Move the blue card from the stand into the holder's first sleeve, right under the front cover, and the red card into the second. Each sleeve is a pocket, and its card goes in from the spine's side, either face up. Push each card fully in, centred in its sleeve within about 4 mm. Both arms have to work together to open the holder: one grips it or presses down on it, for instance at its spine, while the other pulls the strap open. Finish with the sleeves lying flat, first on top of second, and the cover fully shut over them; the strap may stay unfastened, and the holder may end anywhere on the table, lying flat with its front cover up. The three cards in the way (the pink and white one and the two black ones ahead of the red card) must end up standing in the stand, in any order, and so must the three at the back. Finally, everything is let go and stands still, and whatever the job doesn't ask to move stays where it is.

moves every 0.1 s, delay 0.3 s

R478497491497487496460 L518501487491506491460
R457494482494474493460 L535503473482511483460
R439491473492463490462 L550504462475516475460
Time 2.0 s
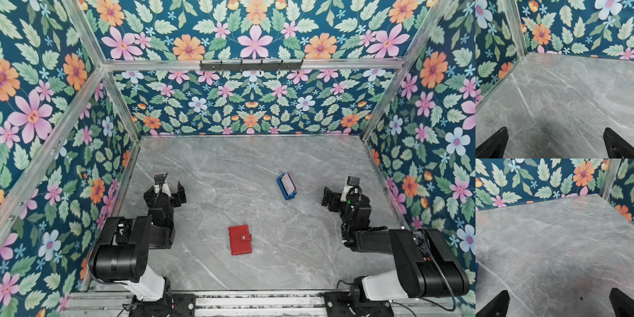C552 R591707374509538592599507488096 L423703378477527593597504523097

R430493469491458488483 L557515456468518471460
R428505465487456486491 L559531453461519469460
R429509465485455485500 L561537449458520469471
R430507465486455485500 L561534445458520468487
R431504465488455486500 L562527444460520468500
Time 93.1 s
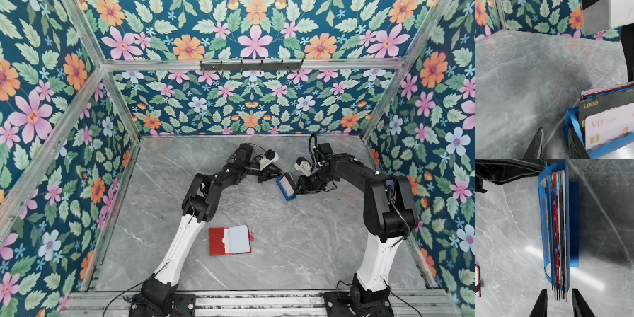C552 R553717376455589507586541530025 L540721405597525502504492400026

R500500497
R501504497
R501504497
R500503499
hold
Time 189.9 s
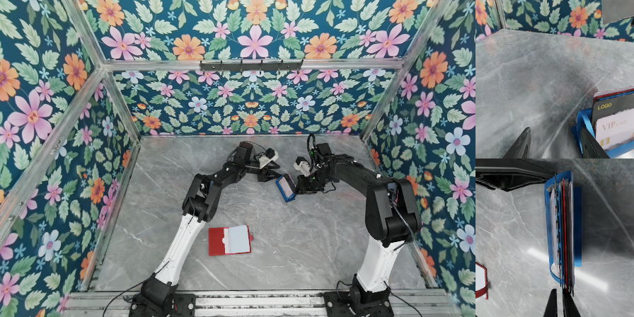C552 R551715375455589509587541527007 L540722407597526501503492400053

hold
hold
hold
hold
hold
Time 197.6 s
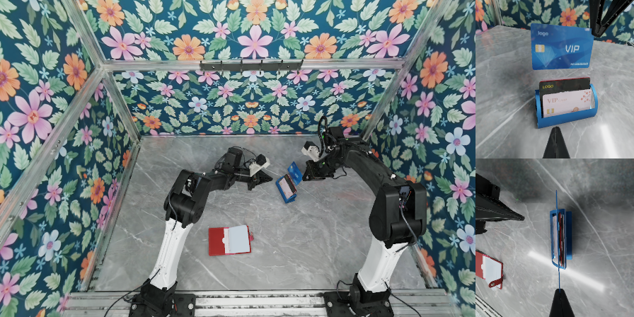C552 R556697380456589513587540528000 L528713390595530505508490401013

R490497492501500499500 L485470480507494500540
R483501483499500502500 L482476475505493500532
R478503476497500504500 L477480465503492502515
R482504479497500504500 L483480476503493501506
R479504478496500506500 L484478478505493500500
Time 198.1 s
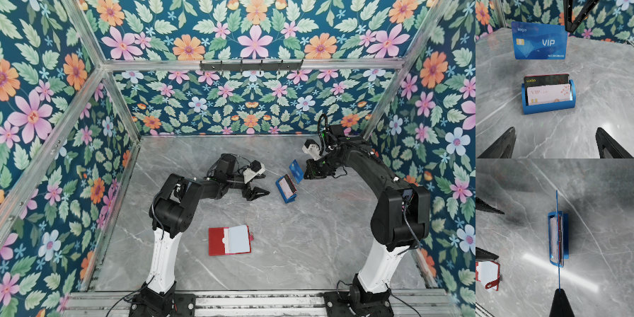C552 R556695379459590517589535530000 L520708378594533511514492401089

R475505474495500508500 L482481475504493501500
R470507467493499509500 L476486464502492502500
R475504474494499508500 L483484475503493501500
R475503475495499509500 L484484475504493501500
R474504473494500509500 L482488472503493501500
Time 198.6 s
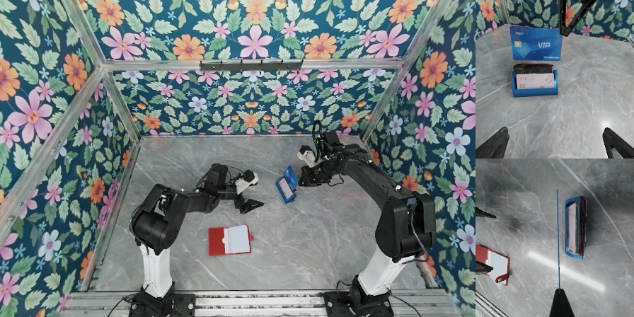C552 R548695370455588514587540530000 L512705366592536518521494402095

R470506466493499510500 L477492462501493502500
R476503475494499508500 L484490473502494501500
R475503475494500509500 L485491474502494501500
R474503473494500509500 L482496470501493502500
R469506465493499510500 L477500461500492503500
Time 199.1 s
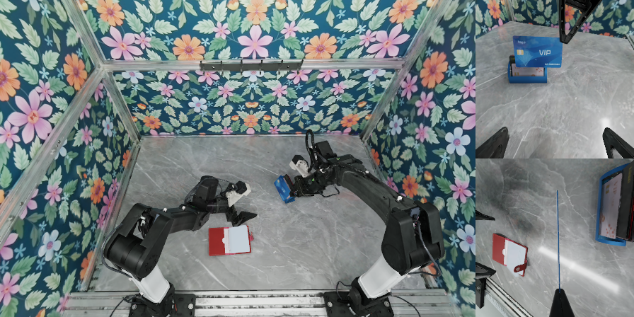C552 R540696360447584509582548530000 L505700354590537525528498404095

R468503465493498511500 L487500472500494502500
R471503471494499510500 L497503486499495501500
R475503476494500509500 L503509495497496502500
R479503479494500508500 L503510496497496501500
R483503482495500507500 L502507497499497501500
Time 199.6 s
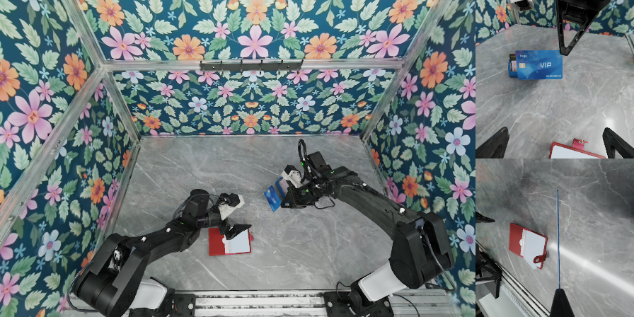C552 R530696349440580505577557529000 L501698345588537531533501406095

R488503487496500505500 L500505498
R489503488496500504500 L502505499
R490504489496500503500 L504505500
R490505487496499503500 L506504500
R491505487496499503500 L507502501
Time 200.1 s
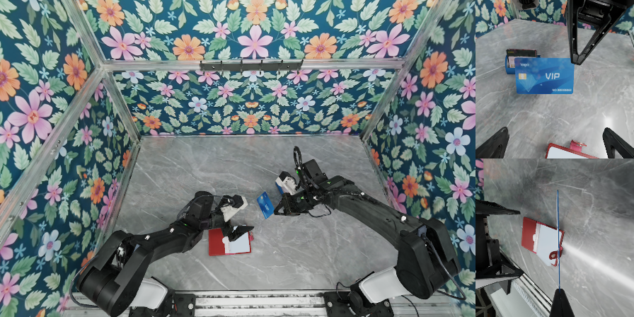C552 R525696344435576503573562527000 L502700345586539532534500406095

R491505487496499503500 L507499503501498498500
R491505488496499503500 L508497504502498498500
R493505489496499503500 L506495505502498498500
R495504491496499502500 L505492504503498498500
R496504493497499502500 L503491503503498498500
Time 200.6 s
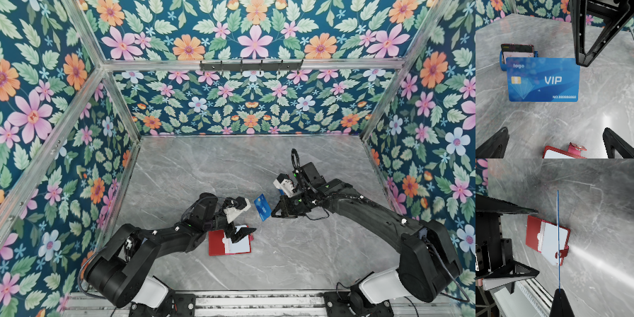C552 R522696342433574502572564527000 L505704344586541530534498406095

R497504493497499502500 L502492502502498498500
R497504493497499502500 L501493502502498498500
R497505493497499501500 L501493502502498498500
R497504494 L501494501
R498503497 L500496500
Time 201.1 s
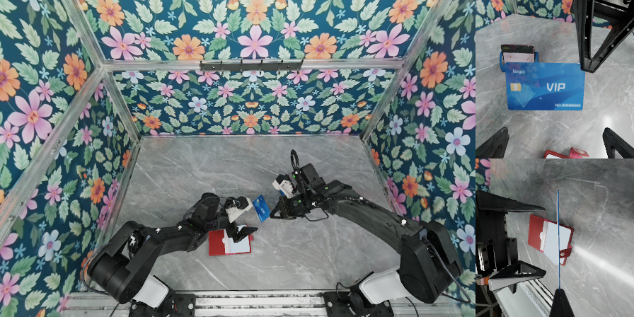C552 R522696341432573501571565526000 L506704345586541531535499406095

R499502498 L499497500
R500502499 L499498499
L499499498
L499501498
L499503498
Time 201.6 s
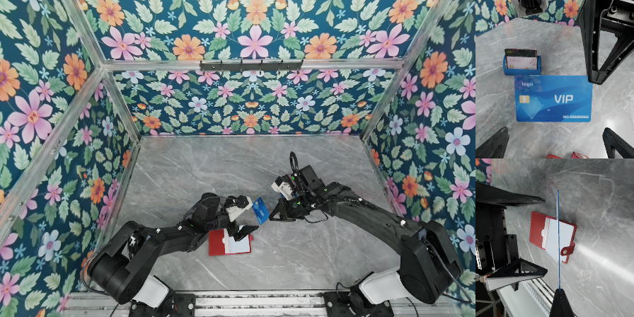C552 R521696339431573499570566525000 L506702346586539533536500407095

L499504498
L499503498
L499503499
hold
hold
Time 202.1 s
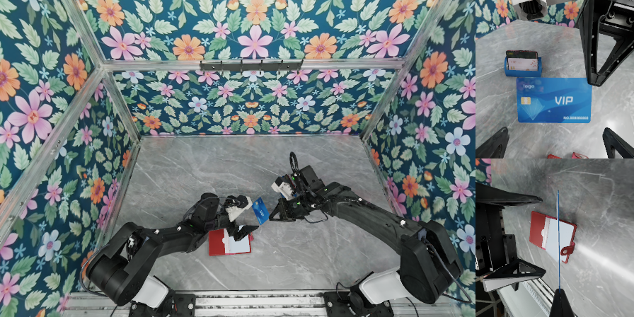C552 R521696339431573499570566525000 L506702346586538534536500407095

hold
L503502501
L507503503
L506503503
L507503505
L508500507
L509499508
L511498509502499498500
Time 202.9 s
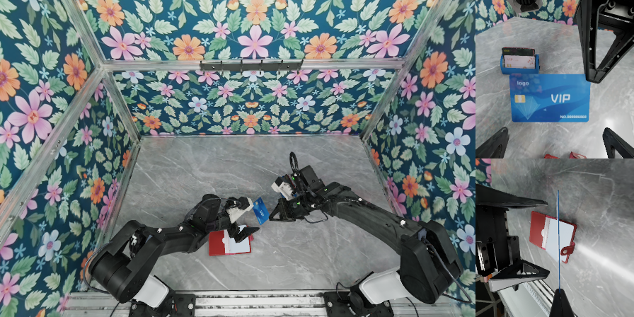C552 R521696339431573499570566525000 L507704345586540532536500407095

L511496511503499498500
L511496511503499498500
L509494510503499498500
L506493508502499498500
L505494507
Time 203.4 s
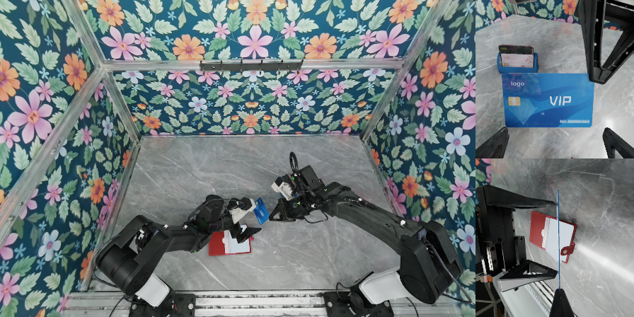C552 R521696339431573499570566525000 L509706346586540532535500406095

L504495506
L504495506
L503496505
L502498503
hold
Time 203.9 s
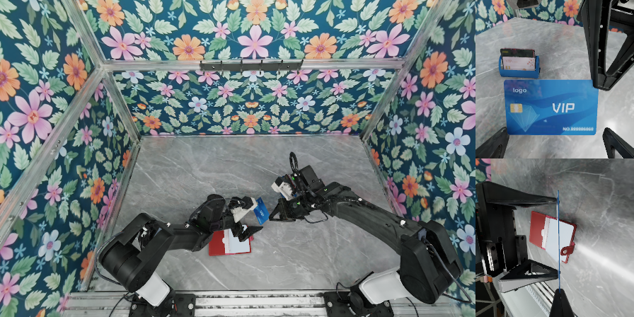C552 R521697339432573499570566525000 L510705347586538533536500407095

hold
hold
hold
hold
L500500500500500500483
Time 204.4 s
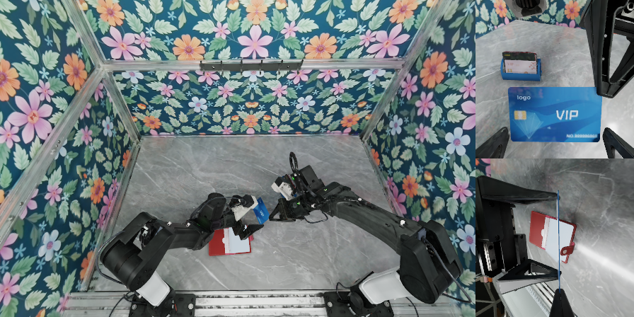C552 R521697339432573499570566525000 L511705348586538534536501407095

L500500500500500500483
L500500500500500500490
L500500500500500500494
L500500500500500500494
L500500500500500500494
L500500500500500500504
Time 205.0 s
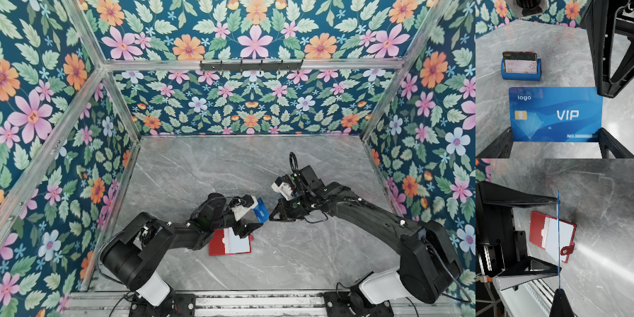C552 R521697339432573499571566525000 L511705348586538534536501407085

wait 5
R500500500500500500518
R500500501500500500518
R500500501500500500513
hold
hold
hold
R507493496 L499501499
R514488491 L498503499
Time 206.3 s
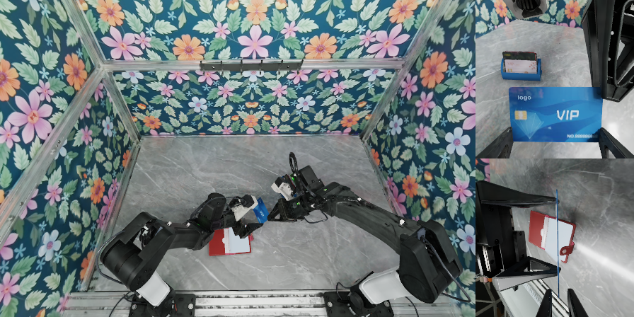C552 R521697339432573499571566525016 L511705348586538534537501407085

R503497486499510504500 L487512495500501502500
R489507484498520509500 L477520491499502504500
R476519485497530512500 L462526482496506513500
R467519494497536514500 L451525476495509521500
R463512506500541516500 L446520470494513527500
R461505513502544519500 L443522463491516531500
R460502515502546521483 L442529459487518534500
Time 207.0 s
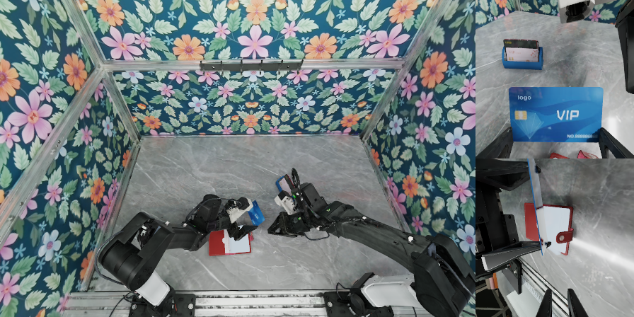C552 R519706327431572505572568508016 L502709347583545533536502407085

R462505515501547521483 L439534453484518535500
R468507517501545521495 L442534451483518535500
R473505518502543521500 L445529453485517535500
R484505523503533518500 L458523461488513526500
R493506524504524515500 L468520468490509519500
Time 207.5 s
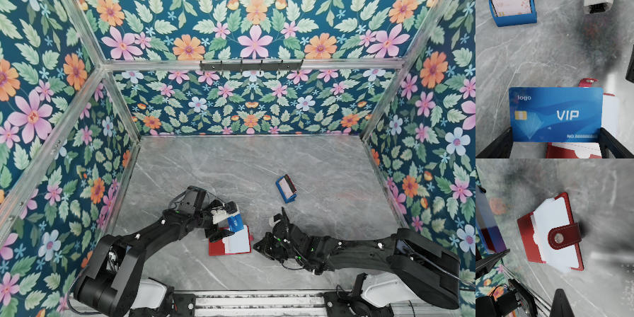C552 R505719321432566532563575479000 L483714341565574519521506402085

R499504521504516512500 L479519475492505513500
R503507516503511508500 L488517481493503509500
R510511509501508501500 L493517484493502508500
R517518505498506494500 L495517485493501507500
R519518503498505492500 L496514486494501505500
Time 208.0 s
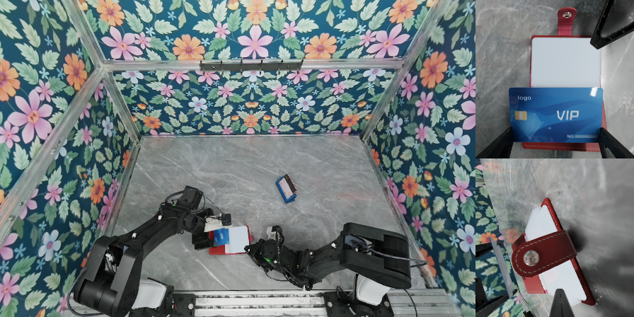C552 R500726324434558548547582467000 L473719335548587509511504401085

R518518503498505492500 L496509488495500503500
R518518503498505492500 L496507488496500502500
R518518503498505492500 L496507487495500502500
R518518503498505492500 L496507487495500502500
R518518503498505492500 L495507486495500502500
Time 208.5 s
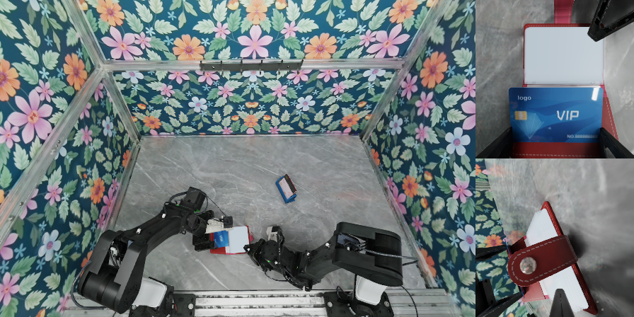C552 R500726325433556549545583467000 L473721334544589507509503400085

R518517502498504492500 L495506487495500502500
R516516502498504492500 L497504490496500501500
R515516500498503492500 L498502494
R514516499498502492500 L499501495
R514516499498501492500 L499500496
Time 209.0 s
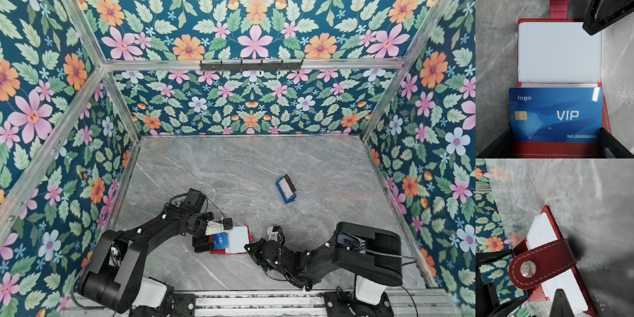C552 R501726326434556551544583466000 L473723332543590505509501400085

R513516499498501492500 L499500498
R513516498498501492500
R513516498498501492500
R513516498498501492500
R513516498498501492500
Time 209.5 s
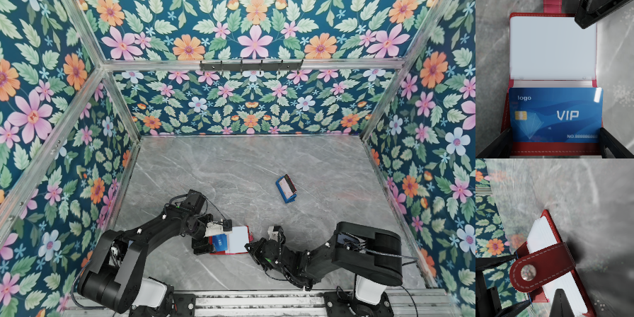C552 R501726326435556551544583466000 L472723331542590503509499400085

R513516498498501492500
R513516498498501492500
R513516498498501492500
R513516498498501492500
R513516497498501492500
R513516498498501492500
R513516498498501492500
R513516497498501492500
R513516497498501492500 L502504501500500508500
R513516498498501492500 L502507502501501514500
R513516498498501492500 L501507503501500515500
R513516497498501492500 L498507508502498516500
R513516497498501492500 L497507510502497516500
R513516497498501492500 L499506509501497512500
R513516497498501492500 L500504509501497509500
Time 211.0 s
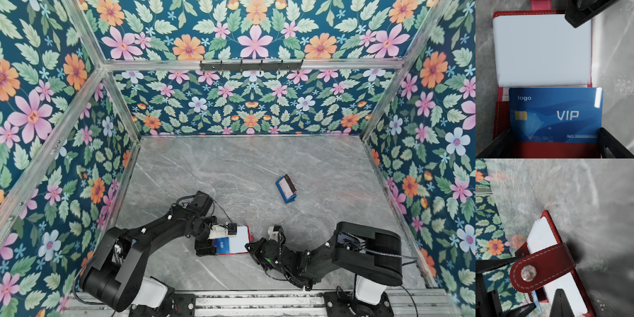C552 R501726326435556552544583466000 L474725329534594502506500400085

R513516497498501492500 L501502508501496506500
R513516497498501492500 L503500507502497504500
R512516497498500492500 L502500507501498503500
R513516497498500492500 L501500507501498503500
R512516497498500492500 L500500508502498503500
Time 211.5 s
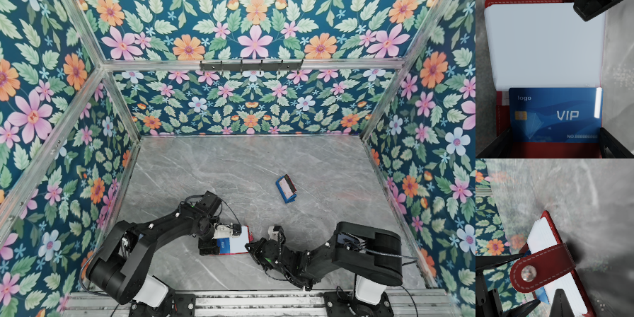C552 R501726326435556552544583466000 L475727330526597502506501400085

R512516497498500492500 L500500508502498503500
R512516497498500492500 L500500507502498503500
R512516497498500492500 L500499507502499502500
R512516497498500492500 L500499506
R512516497498500492500 L500500505
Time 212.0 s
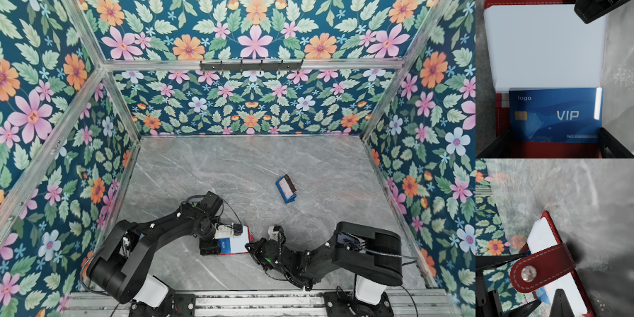C552 R501726326435556552544583466000 L475727330525597503507501400085

R512516497498500492500 L500500503
R512516497498500492500
R512516497498500492500
R513516497498500492500
R512516497498500492500 L502499501
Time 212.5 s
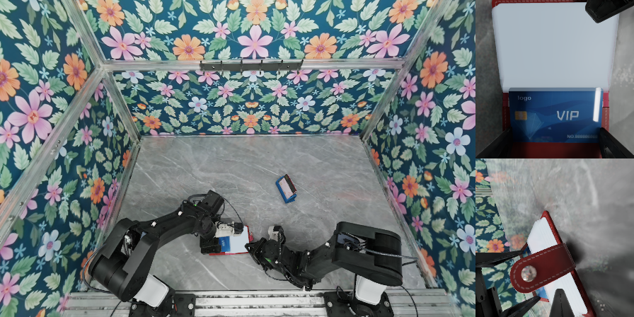C552 R501726326435556552544583466000 L475727332523597504508502400085

R512516497498500492500 L504499501
R512516497498500492500 L505499501
R513516497498500492500 L506500500
R512516497498500492500 L506501499
R512516497498500492500 L506501499
R513516497498500492500 L507502500499499499500
R512516497498500492500 L507502501
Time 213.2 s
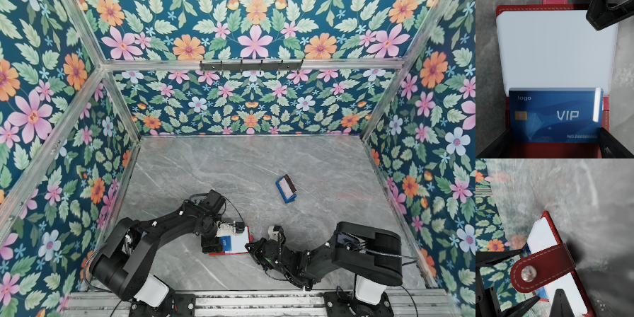C552 R501726326435556552544583466000 L476726332523597504507502400085

R512516497498500492500 L506501501
R512516497498500492500 L505500501
R513516497498501492500 L504499501
R512516497498500492500 L504499501
R512516497498500492500 L504499501
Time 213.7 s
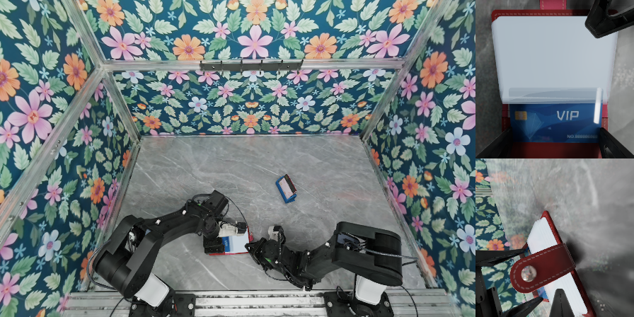C552 R501726326435556552544583466000 L478727332523597503508501400085

R512516497498500492500 L504499501
R512516497498500492500 L503499501
R512516497498500492500 L503499501
R512516497498500492500 L503499501
R512516497498500492500 L503499501
R512516497498500492500 L503499501
R512516497498500492500 L503499501
R512516497498500492500 L503499501
R513516497498500492500 L503499501
R512516497498500492500 L503499501
R512516497498500492500 L503499501
R512516497498500492500 L502499501
R512516497498500492500 L502499501
R512516497498500492500 L502499501
R512516497498500492500 L502499501
R512516497498500492500 L502499501
R512516497498500492500 L502499501
R512516497498500492500 L502499501
R512516497498500492500 L502499501
R512516497498500492500 L497499500
R512516496497500492500 L492499499501500499500
R512516496497500492500 L486500498
R511516496497500493500 L482500496
R511516495497500492500 L480499495501500501500
R511516495497499492500 L478499494501500503500
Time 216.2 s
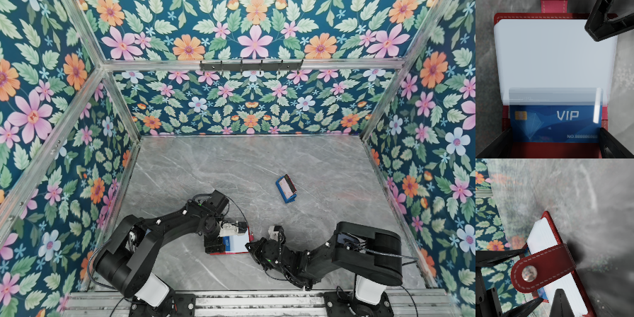C552 R501726327436556553544583466000 L478727332524597504508502400085

R511517495497499492500 L481499492500501504500
R511517494497499492500 L484500491499501505500
R511516494497499492500 L487501491498501505500
R510516494497499493500 L488503490498500506500
R510516494497499493500 L489504491498500507500
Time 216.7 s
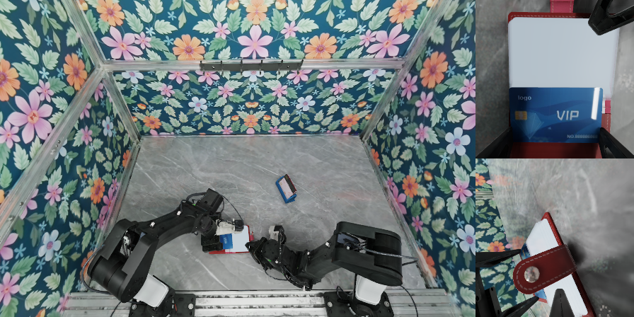C552 R502726327436556553543583465000 L477725334529596507509504400085

R510516494497499493500 L490505492498500507500
R510516494497499493500 L490506492498500507500
R510516494497499493500 L489507493498499507500
R510516494497499493500 L486508492497498508500
R510516494497499493500 L485508492497498508500
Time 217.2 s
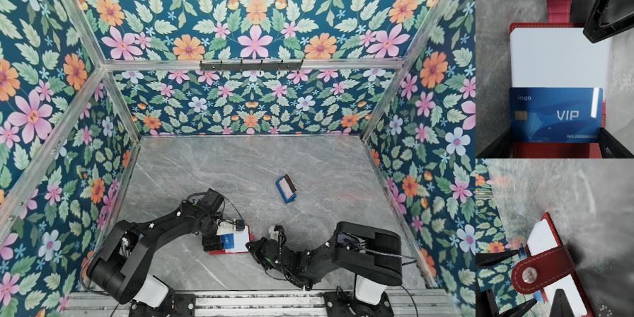C552 R502726327436556553543583465000 L479724334530595507507505400085

R510516494497499493500 L484508492497498508500
R510516494497499493500 L484508492497499508500
R510516494497499493500 L483508491497499508500
R510516494497499493500 L484508491497499508500
R510516494497499493500 L485507492497499507500
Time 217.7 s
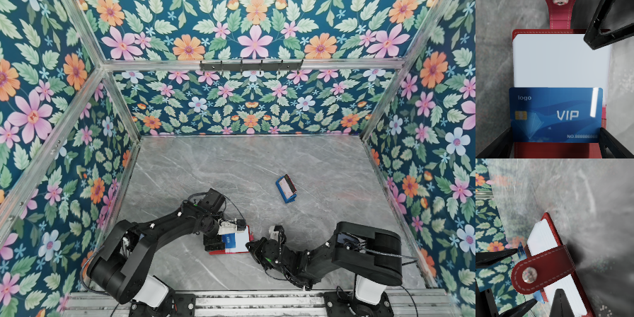C552 R502726327436556553543583465000 L480724334531595508508505400085

R510516494497499493500 L488506493497499506500
R510516494497499493500 L492505494498500504500
R510516494497499493500 L496504495
R510516494497499493500 L498503497
R510516494497499493500
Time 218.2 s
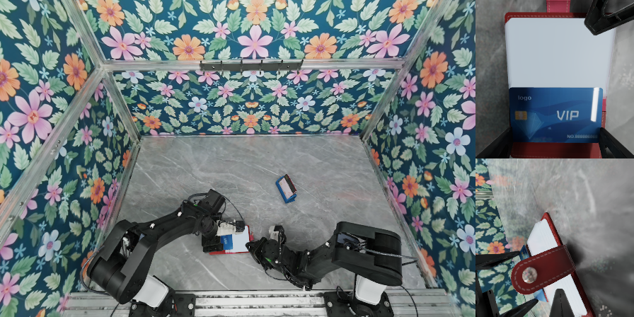C552 R502726327436556553543583465000 L476725332524597506508504400085

R510516494497499493500
R510516494497499493500
R510516494497499493500
R510516494497499493500 L501498502
R510516494497499493500 L500497503500502499500
R510516494497499493500 L500496503
R510516494497499493500 L502495503
R510516494497499493500 L504495504
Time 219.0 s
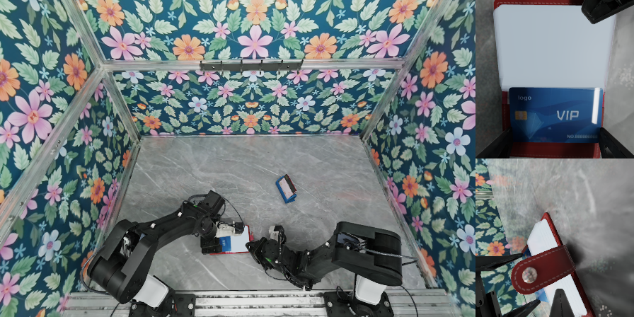C552 R502726327436556553543583465000 L475726332523597505508503400085

R510516494497499493500 L506495504
R510516494497499493500 L507496505
R510516494497499493500 L507496506
R510516494497499493500 L507496507
R510516494497499493500 L507496507
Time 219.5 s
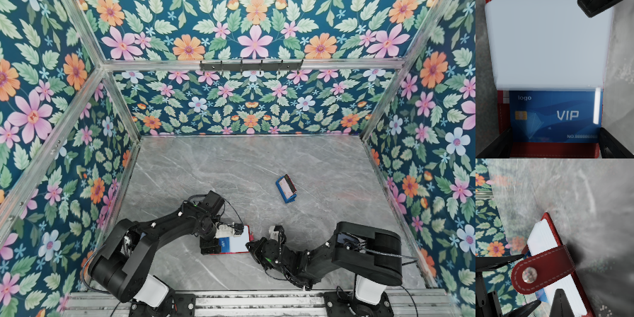C552 R502726327436556553543583465000 L475727331522597504507502400085

R510516494497499493500 L507495507502501497500
R510516494497499493500 L507494508502501497500
R510516494497499493500 L507494507502501497500
R510516494497499493500 L507494507502501497500
R510516494497499493500 L508494508502501497500
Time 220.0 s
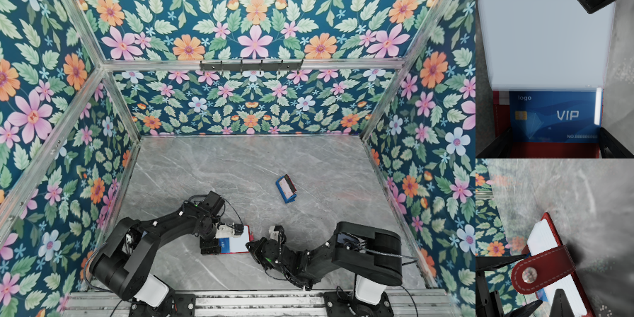C552 R502726327436556553543583465000 L475727331522598503507501400085

R510516494497499493500 L507494507502501497500
R510516494497499493500 L505496504
R510516494497499493500 L502499501
R510516494497499493500
R510516494497499493500
R510516494497499493500
R510516494497499493500
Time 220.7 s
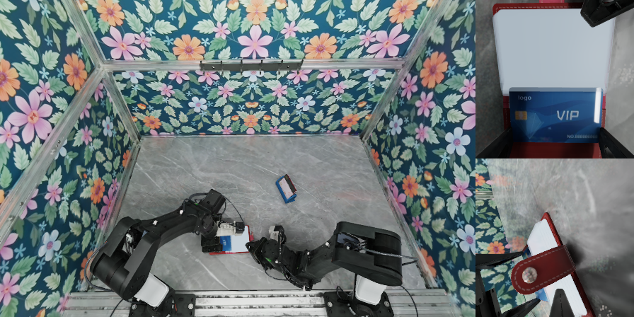C552 R502726327436556553543583465000 L476726332524597504506502400085

R510516494497499493500
R510516494497499493500 L495499500
R510516494497499493500 L491499500
R510516494497499493500 L491498500
R510516494497499493500 L491497499
R510516494497499493500 L494496498
R510516494497499493500 L496494497
R510516494497499493500 L498495496
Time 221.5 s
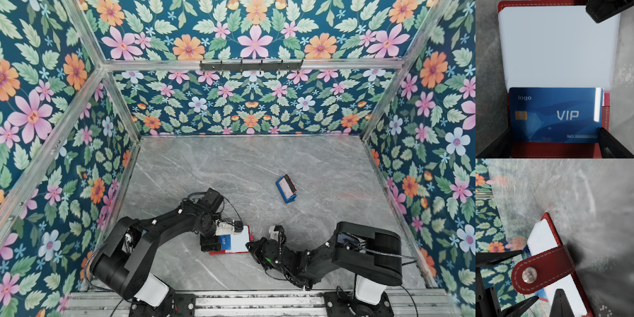C552 R502726327436556553543583465000 L475726334524597504505503400085

R510516494497499493500 L501496496
R510516494497499493500 L505496497
R510516494497499493500 L507496499
R510516494497499493500 L506497499
R510516494497499493500 L503498498
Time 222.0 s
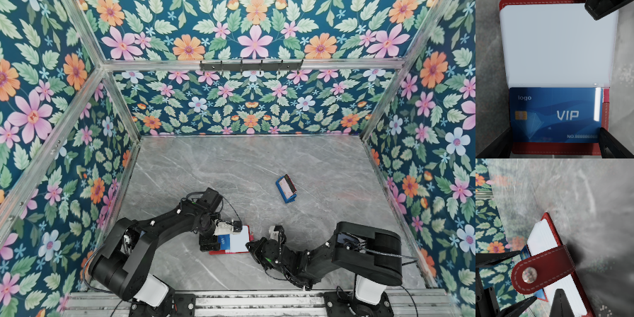C552 R502726327436556553543583465000 L475725333524597504505503400085

R510516494497499493500 L500500497499497501500
R510516494497499493500 L500502498499498501500
R510516494497499493500 L500503498
R510516494497499493500 L499504498
R510516494497499493500 L499506497498498502500
